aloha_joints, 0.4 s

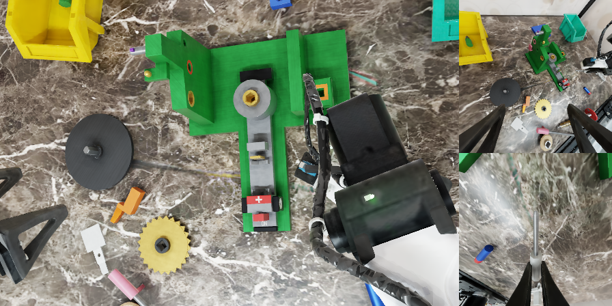R joints 23 101 69 -60 0 -41, 276 -186 53, -3 -2 -100, 90 -43 -2, 14. L joints -7 64 57 -45 25 5, 284 205 206, 52 -48 -71, -42 -87 28, 94. Camera 299 -189 692, 7 32 -95, 3 -95 -32
[-0.118, 1.115, 0.993, -0.790, 0.445, 0.080, 1.00, 0.403, 1.762, 1.210, -1.056, 0.004, -0.722, 0.15]

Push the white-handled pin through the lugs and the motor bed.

[-0.118, 1.115, 0.993, -0.790, 0.445, 0.080, 1.00, 0.474, 1.872, 1.368, -1.173, -0.108, -0.986, 0.00]
